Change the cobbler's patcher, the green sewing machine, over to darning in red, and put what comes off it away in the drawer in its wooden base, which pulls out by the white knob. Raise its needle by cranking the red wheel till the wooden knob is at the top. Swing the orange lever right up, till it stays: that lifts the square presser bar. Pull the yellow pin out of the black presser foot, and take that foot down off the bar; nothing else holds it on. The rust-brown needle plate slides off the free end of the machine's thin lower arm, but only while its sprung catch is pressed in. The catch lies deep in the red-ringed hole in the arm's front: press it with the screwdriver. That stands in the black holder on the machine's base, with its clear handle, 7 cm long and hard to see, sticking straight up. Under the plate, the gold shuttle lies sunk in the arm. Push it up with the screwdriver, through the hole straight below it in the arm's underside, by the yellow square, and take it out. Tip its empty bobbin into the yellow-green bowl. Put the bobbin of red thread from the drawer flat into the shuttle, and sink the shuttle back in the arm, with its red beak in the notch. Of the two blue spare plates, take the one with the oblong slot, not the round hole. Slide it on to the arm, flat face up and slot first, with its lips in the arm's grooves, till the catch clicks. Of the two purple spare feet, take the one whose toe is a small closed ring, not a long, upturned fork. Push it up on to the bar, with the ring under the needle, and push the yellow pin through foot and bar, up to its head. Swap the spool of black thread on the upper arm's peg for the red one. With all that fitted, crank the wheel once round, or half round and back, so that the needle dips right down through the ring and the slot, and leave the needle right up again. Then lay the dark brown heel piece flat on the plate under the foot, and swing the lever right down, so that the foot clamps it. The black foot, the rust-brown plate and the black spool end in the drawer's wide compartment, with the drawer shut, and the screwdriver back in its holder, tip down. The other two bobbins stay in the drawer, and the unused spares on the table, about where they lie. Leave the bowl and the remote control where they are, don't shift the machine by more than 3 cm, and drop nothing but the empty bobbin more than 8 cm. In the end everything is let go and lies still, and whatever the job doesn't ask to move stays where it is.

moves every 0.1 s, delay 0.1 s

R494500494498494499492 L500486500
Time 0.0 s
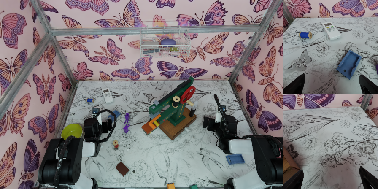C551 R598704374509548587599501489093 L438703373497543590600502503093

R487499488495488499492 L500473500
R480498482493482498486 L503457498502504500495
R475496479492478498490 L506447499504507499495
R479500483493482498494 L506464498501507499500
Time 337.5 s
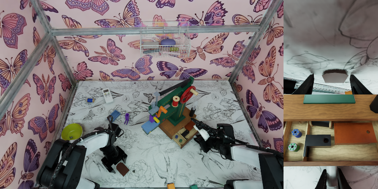C551 R570716349454571553577502563016 L468720310523594474571502570062

R487499517 L502501505
R488499516 L501501503
R487499517 L501501503
R490500514 L501500502
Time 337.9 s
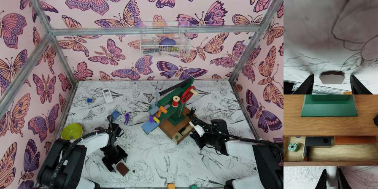C551 R566716354454571553577502563016 L468721311524594475571501571062

R492500511
R493500510
R492499511
R493500509
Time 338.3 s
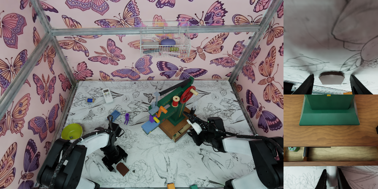C551 R564716357454571553577502563016 L468721311524594476570501571062

R494500509
R493500509
R493500510
R495500508
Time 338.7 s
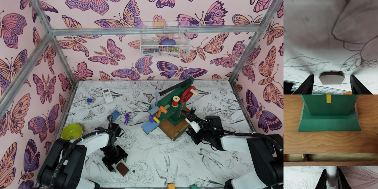C551 R562716359454571553577502563016 L468721311524594476570501571062

R497500505
R498500504
R498500504
R498500504
R498500504
R499500503
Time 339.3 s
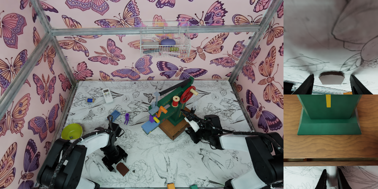C551 R561716360455571553577502563016 L468721311524594476570501571062

R499500502
hold
hold
hold
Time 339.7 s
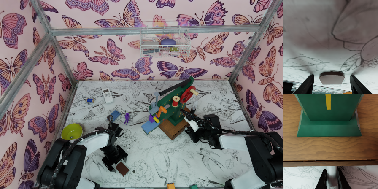C551 R561716361455571554578502563016 L468721311524594476570501571062

hold
R502500500501501500522 L501500501500500500468
R503500500500501500522 L501500501500500500468
R503500499500501500516 L500500501500500500483
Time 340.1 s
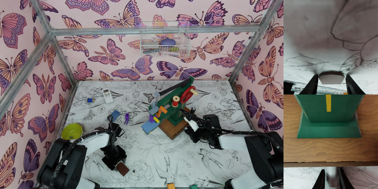C551 R561716361455570555578501563029 L468721311524594476570501571045

R504503497 L500500501500500500490
R504503496 L500500501500500500490
R503503496 L500500501500500500490
R504504495
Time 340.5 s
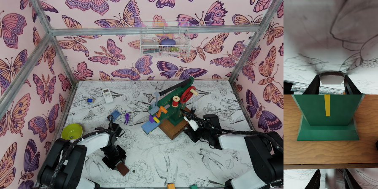C551 R561715362455570556578500563037 L469721311524594476570501571041

R504504495
R503504495
R502504495
R502503496
R501502497
R501501497
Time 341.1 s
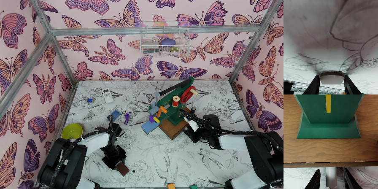C551 R561716361455570555578500563037 L469721311524594475570501571041

R501501498
hold
hold
R499498500
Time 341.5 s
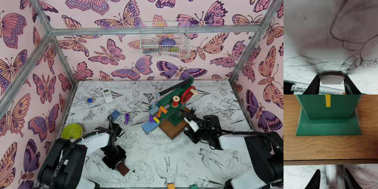C551 R561717360456571554578501562037 L469721311524594475570501571041

R499498501
R499498501
R499498501
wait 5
R505490493 L500486500
R512480485 L500473500
R515464481503499502500 L501456508500496499490
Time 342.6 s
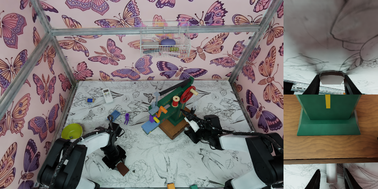C551 R562715360456571555578501562037 L468720311523594475570501571041

R514457478504499504500 L502444515500491498490
R508453480505497507500 L503440521498486496490
R503452482506497509500 L503440523496481495490
R499451487506497510507 L505444522495480494490
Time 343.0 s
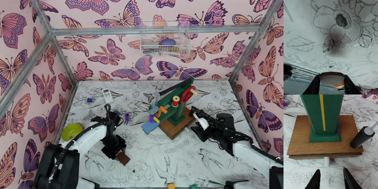C551 R567696357453561564580498560037 L470705321527595483565495576041

R497446493508497510507 L507449521494480493490
R496447499508497510505 L507459517493483493490
R496449502508498510500 L507465514494484493490
R496453502507498509500 L508464518495484492490
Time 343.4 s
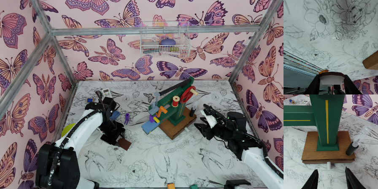C551 R567682354448551569579499561044 L471691330534593488551492585041

R496454502507498509500 L510459523497482491490
R496450503508498509500 L511462524498483491490
R495448503509498509500 L511467519498485492490
R495448504509498508500 L510473514497487492490
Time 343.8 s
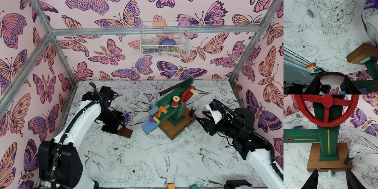C551 R566667355443539572578501562045 L474680340541591495536489593041

R494448505509498508500 L512474514498488493490
R494448506509499508500 L515474515500489493490
R493452506508499508500 L516475514500490494490
R491452510509499507500 L522475515501490495490
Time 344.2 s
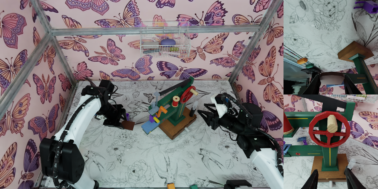C551 R565653356439529574578502563045 L476674346545590499525489596041

R489453514509499507500 L528476515501491495490
R490462513508499505500 L524481510501493496490
R489474517507500504500 L522488506499495498490
R488483520505501502500 L521494502497497500490
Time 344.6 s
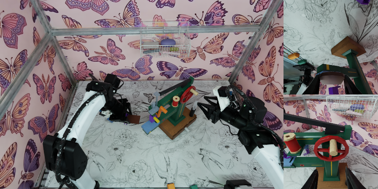C551 R562643358437522574576503564045 L483669350546589502518488598041

R490487519505502502500 L517495501
R493486520505503501500 L515496498497500500490
R495485519506504501500 L511496496497500500490
R494486519506503501500 L512496496498501501490
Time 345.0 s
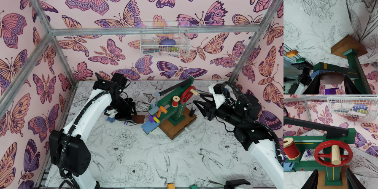C551 R558644361435522573576505565045 L488670351545589499518492598041

R496486516506503501500 L510496496
R497485515507503501500 L506494497
R496484515507503500500 L502493498
R495485516506503500500 L501492498
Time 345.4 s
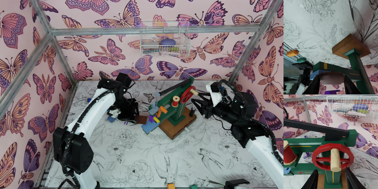C551 R557644364436522574576505565045 L491671350544590497519494598041

R494486516506503501500 L501493498
R496486515506503501500 L502493498
R498486513506502501500 L502493498
R499485511506502501500 L502494498
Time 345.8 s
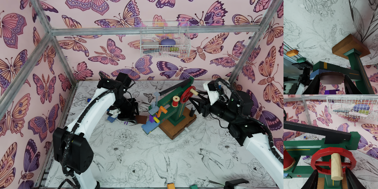C551 R555645366436522574576504565045 L491670350544590497519494598041

R500484510506502501500 L501495498
R500484509506502501500 L500496498
R500484509506502501500 L500496499
R500485509506502501500 L501496499
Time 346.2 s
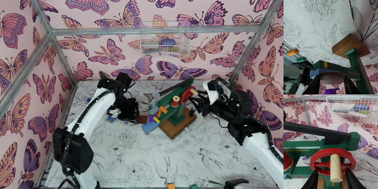C551 R555645366436522574576504565045 L491670350544590497519494598041

R500487507505502500500 L501496499
R500492504504502500500 L500496499
R500496502 L501497499
hold
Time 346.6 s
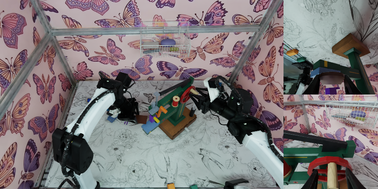C551 R555641369437517576577502563045 L491669350544590498519494598041

hold
R500502500
R500503500
R499503500
R499503499
R499502499
hold
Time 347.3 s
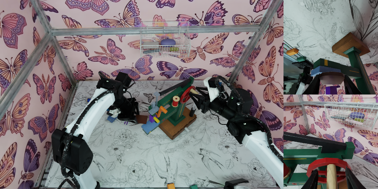C551 R555640369438517576578501563045 L491669349544590498519493598041

R501502500
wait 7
R499502499499499500464
R499502499499499500464
R499502499499499500481
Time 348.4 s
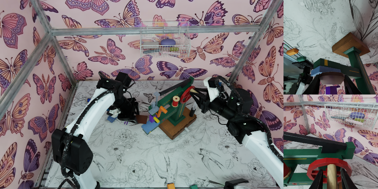C551 R555640369438517576578501563022 L491669349544590498519493598041

R499502499499499500494
R499502499499499500494
R499502499499499500494
R492504493
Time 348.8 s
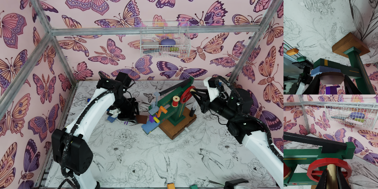C551 R555640369438517576578501563015 L491669349544590498519493598041

R485506487
R481512484
R479517482
R484524486
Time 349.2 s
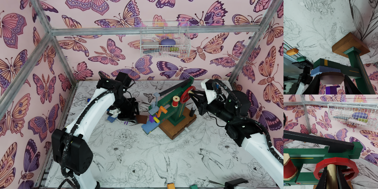C551 R551641366437517576577500564015 L491669349544590498519493598041

R487529489497501501490
R493532494
R498535498498501500504
R505534504
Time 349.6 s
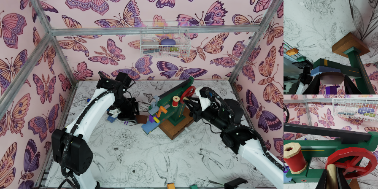C551 R547648362437516576577501564015 L491669349545590498519493598041

R509534508498501499490
R514529512
R518524515499500499504
R521515517
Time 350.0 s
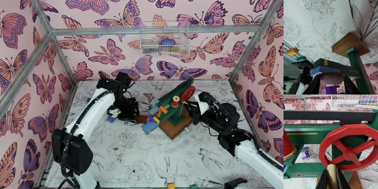C551 R549657364437518575577503564015 L491669349545590498519493598041

R522507518502500499490
R521498517
R521492516501500499504
R518485514
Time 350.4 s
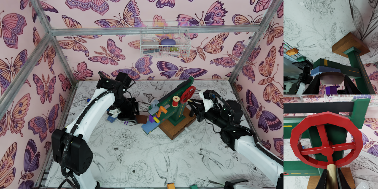C551 R555659369437518576577503564015 L491669349545590498519493598041

R516479513501500499490
R511474508
R507469505501500499504
R500467499
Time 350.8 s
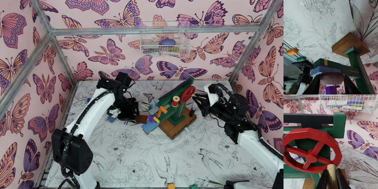C551 R560654374437518576577503564015 L491669349545590498519493598041

R494465494
R489466489502500499490
R483464484
R481470482503500501504
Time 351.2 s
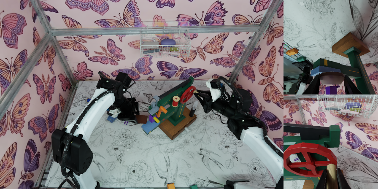C551 R561648374438520576578502563015 L491669349545590498519493598041

R480479481501499502490
R482490484499498502494
R486498488496499502494
R489501490496499502494
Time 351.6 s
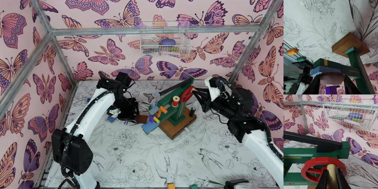C551 R556641370438516577578499563015 L491669349545590498519493598041

R491502492496499501490
R493503494496499501490
R495503495497500501504
R495503496497500501500
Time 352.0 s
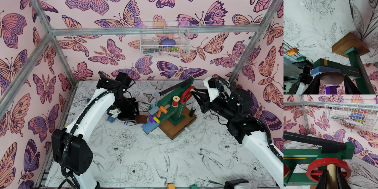C551 R555640369438516577577500563015 L491669349545590498519493598041

R496503496497500501490
R497503496497500500490
R497503497497500500504
R499503498
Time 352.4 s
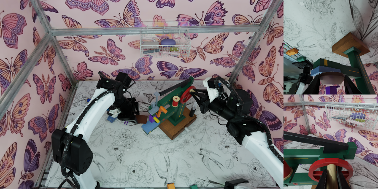C551 R554640368437516576577501563015 L491669349545590498519493598041

R500503499498500500490
R501503500
R501503500498500500504
R501503500
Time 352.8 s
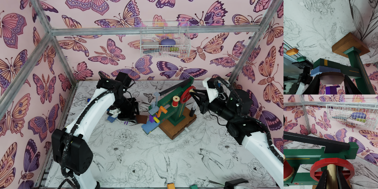C551 R553640368437517576577501563015 L491669349545590498519493598041

R501503500
R501503500499500500490
R501503500
R501503500499500499524 L503502500497501501490
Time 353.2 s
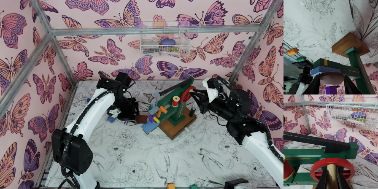C551 R553640368437517576577501563015 L491669349545590498519493598041

R501503500499500499524 L507503499495502502490
R501501500500500500518 L510503498494503503490
R500492502504500501500 L512501496494503503490
R507487495506500501500 L511498494496502502490
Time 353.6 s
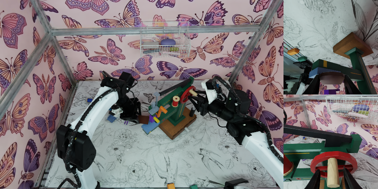C551 R554644367437522575577504564038 L494670350543590493521497598041

R514486487506501501500 L511498494497500502490
R519485478506501501500 L511498494
R520487471504500500500 L512498496
R503491467501500500500 L510499498
